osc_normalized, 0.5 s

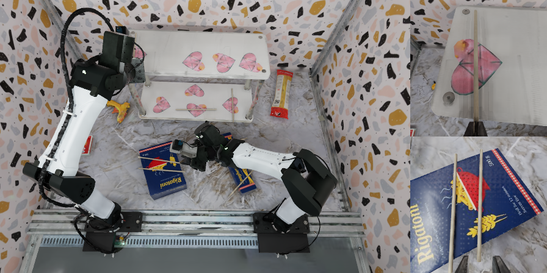R 212 54 111, 9 72 -69, 99 -12 0, 23. L 409 206 376, 76 5 -64, 6 -100 0, 4. Camera -125 -13 946, 46 -1 -89, 0 -100 1

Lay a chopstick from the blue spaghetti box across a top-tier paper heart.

[0.002, 0.049, -0.179, -0.001, -0.003, 0.001, 0.50, -0.001, 0.023, -0.076, 0.010, 0.013, 0.011, 0.60]
